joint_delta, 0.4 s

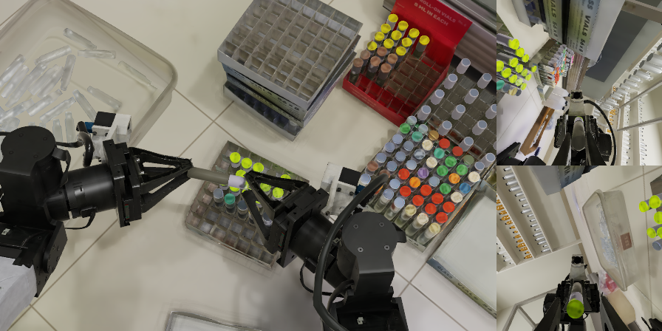R joints 17 67 26 25 -40 98, 289 -11 207, 51 84 -20, -36 0 -93, 35. L joints 3 65 29 13 61 -87, 291 83 211, 50 -84 -19, 35 0 94, 13. Camera 52 -58 970, 33 7 -94, 22 -98 0

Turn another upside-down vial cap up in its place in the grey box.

R497501508492494498465 L500500501499499501487
